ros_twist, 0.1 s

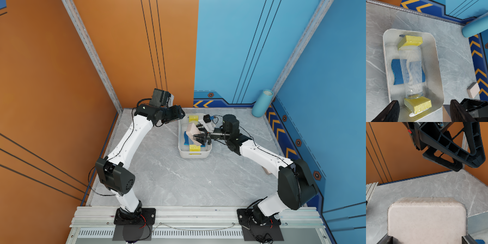R 333 11 259, 21 96 -18, 97 -23 -7, 59. L 413 89 296, 52 -51 -68, -13 -84 53, 59. Camera -113 56 881, 64 1 -77, 1 -100 -1

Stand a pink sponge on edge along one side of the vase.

right_twist: {linear: {x: 0.000, y: 0.000, z: 0.000}, angular: {x: 0.00, y: 0.00, z: 0.00}}
right_gripper: {position: 0.055}
left_twist: {linear: {x: -0.103, y: -0.022, z: 0.009}, angular: {x: -0.03, y: 0.14, z: -0.06}}
left_gripper: {position: 0.059}
